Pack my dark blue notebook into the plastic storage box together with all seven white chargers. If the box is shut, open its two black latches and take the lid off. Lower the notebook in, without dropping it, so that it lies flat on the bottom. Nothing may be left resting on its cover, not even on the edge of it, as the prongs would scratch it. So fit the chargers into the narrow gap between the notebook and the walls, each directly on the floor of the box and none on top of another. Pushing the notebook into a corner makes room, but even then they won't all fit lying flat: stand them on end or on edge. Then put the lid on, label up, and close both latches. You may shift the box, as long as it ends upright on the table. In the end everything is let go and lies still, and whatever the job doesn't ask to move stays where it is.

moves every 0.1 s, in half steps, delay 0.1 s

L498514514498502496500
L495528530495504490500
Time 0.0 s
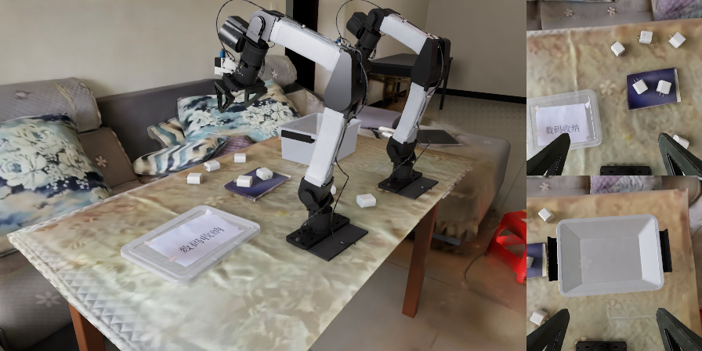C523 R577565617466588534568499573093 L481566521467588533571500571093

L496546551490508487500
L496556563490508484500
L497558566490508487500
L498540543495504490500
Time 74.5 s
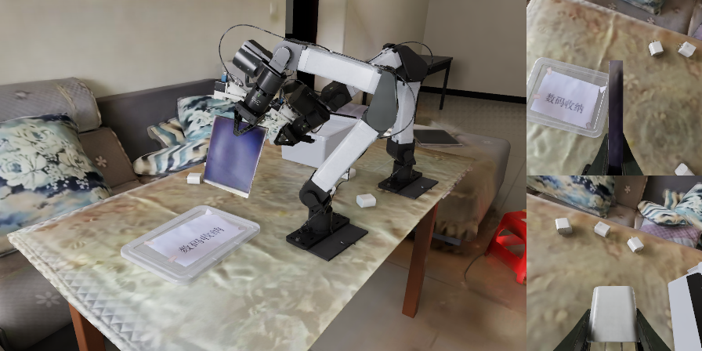C523 R514602564438560550546477586042 L484578501450583524536495593010

R507452575500510494490 L499494483492496506491
R504454554500506500490 L499494483492496506491
R507454551498506499490 L497494485492496506491
R517458560498506493490 L497496485492496506491
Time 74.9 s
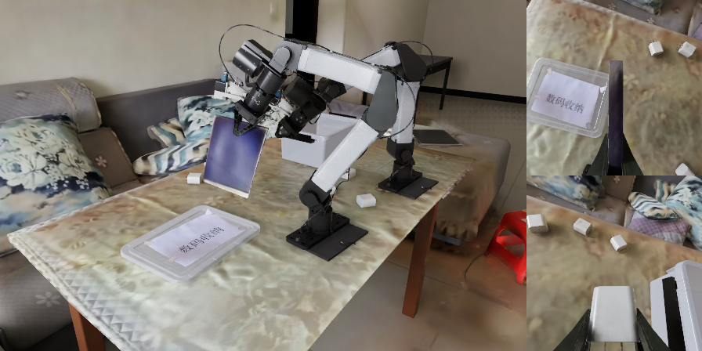C523 R516600576446565554550473583042 L484578501450583523536496593010

R520454572498510493490 L499494483492496506491
R511458554498506499490 L499496483492496506491
R515460550497506500490 L499494486492496506491
R524464555497506495490 L500496484492494506491
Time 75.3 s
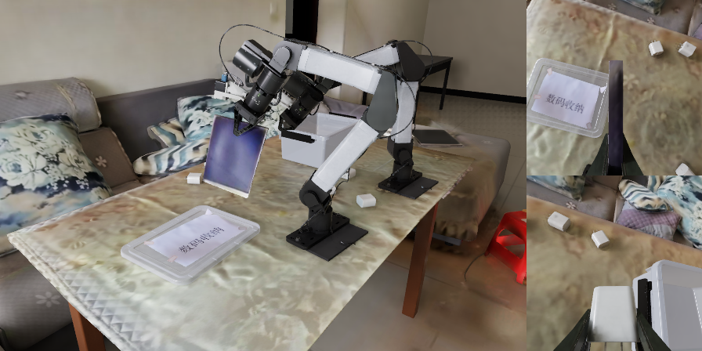C523 R520597587454569556553470580042 L484578501450583523536496593010

R531460568497510495490 L497496485493494505491
R520460551498506499490 L499496486493494505491
R524464546498506499490 L499496486493496505491
R532466551497506495490 L499496486493496505491
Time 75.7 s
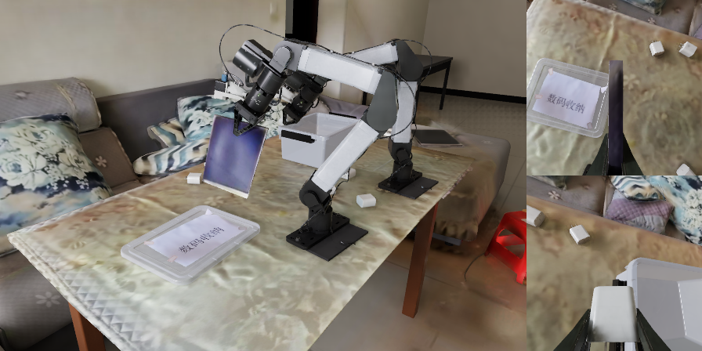C523 R525595597463573558556467576042 L484578501450583523536496593010

R540466563495508493490 L499496486493496505491
R527466549496506499490 L499496486493496505491
R532470543494506498490 L499496486493496505491
R540472545494506495490 L499496489493496505491
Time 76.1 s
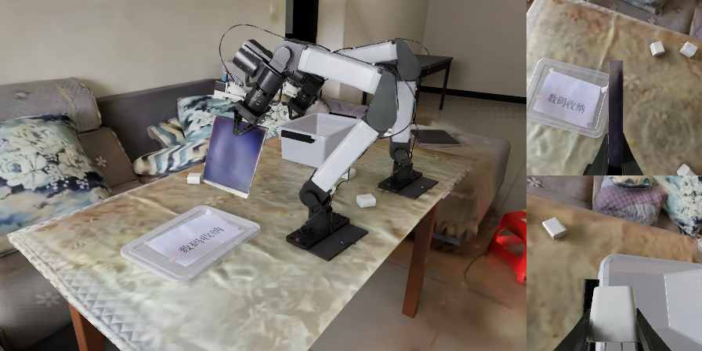C523 R531593607472577558558466574042 L484578500449583522536497593010

R547472556492508494490 L499496492496496505491
R533474541495506496490 L500498494
R534474537494506498490
R546480539492506494490
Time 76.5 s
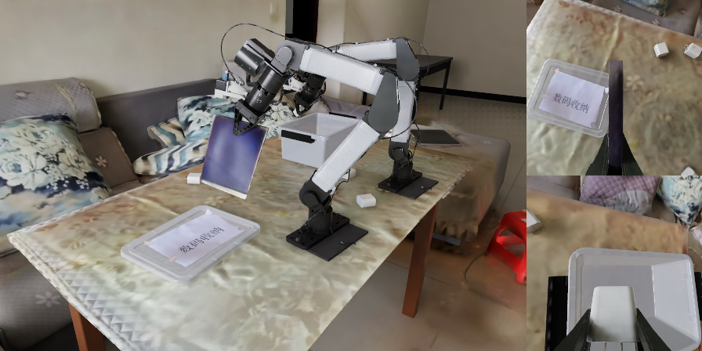C523 R539591616480580556561465571042 L484577499447583520534499594010

R556482548491510492490
R540484537493506496490
R539484531493506496490
R549486532488506495490
